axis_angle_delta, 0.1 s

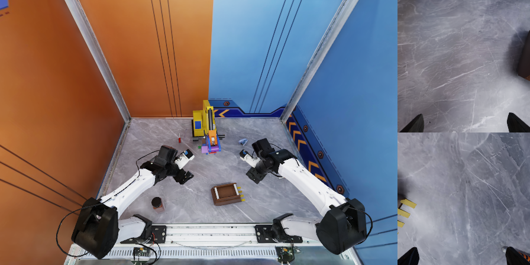R 253 -231 127, 30 0 -95, 69 -69 22, 85. L 261 114 120, 33 -58 -74, -81 -58 9, 83. Camera -128 55 874, 65 0 -76, 0 -100 0

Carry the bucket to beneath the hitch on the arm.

right position: 5.1 -2.2 0.9; rotation: 0.08 -0.33 -0.94 24.8; gripper: 7.5
left position: -1.9 -3.7 -0.6; rotation: -0.34 -0.42 -0.84 14.8; gripper: 9.0
